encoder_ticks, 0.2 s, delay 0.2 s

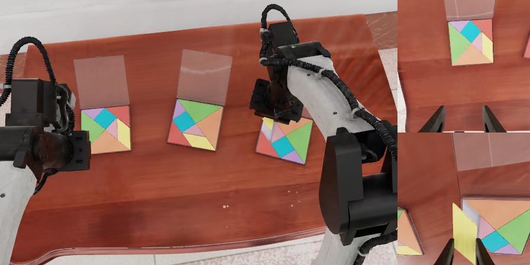R joints 10 111 83 -57 -1 27, 372 -160 59, 7 3 -100, -28 -96 -5, 25. L joints 0 70 57 -59 2 -2, 259 225 141, 31 -4 -95, 3 -100 5, 45. Camera 6 -6 858, 38 0 -93, 0 -100 0
2164,3313,2991,1398,2034,2353,25,2053,2848,2700,1378,2076,2027,45

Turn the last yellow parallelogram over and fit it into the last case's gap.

2168,3338,2996,1352,2050,2343,15,2052,2859,2719,1351,2049,2047,45
